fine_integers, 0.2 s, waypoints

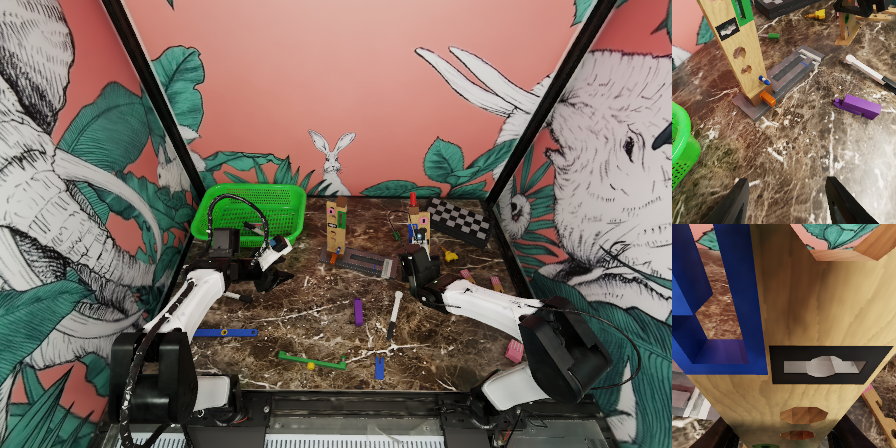R 370 -198 128, 79 -24 -56, -14 -97 22, 58. L 313 190 167, 39 -71 -58, -89 -46 -4, 55. Camera -122 54 879, 64 0 -77, 1 -100 1
36986,-19837,12820,25629,-293,13113,5781,31266,18986,16738,20922,-12915,10992,5531

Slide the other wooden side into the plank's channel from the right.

39378,-18502,15254,24402,-2259,16417,1679,31265,18986,16744,20907,-12918,11002,5614
